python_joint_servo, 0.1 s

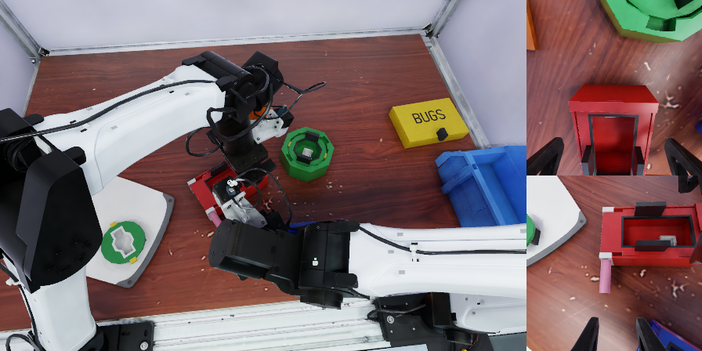R joints 74 88 52 -20 24 36, 165 37 90, 52 37 -77, 52 -85 -6, 33. L joints -42 118 99 -65 1 17, 308 21 76, 5 -7 -100, -86 -50 -1, 94. Camera 10 11 617, 44 -5 -90, -9 -100 0
right.servo_j([1.286, 1.544, 0.901, -0.347, 0.418, 0.636])
right.gripper.move(0.033)
left.servo_j([-0.737, 2.066, 1.721, -1.136, 0.023, 0.300])
left.gripper.move(0.094)

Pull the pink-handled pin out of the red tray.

right.servo_j([1.275, 1.653, 0.957, -0.217, 0.445, 0.637])
right.gripper.move(0.032)
left.servo_j([-0.741, 2.065, 1.742, -1.128, 0.018, 0.306])
left.gripper.move(0.096)
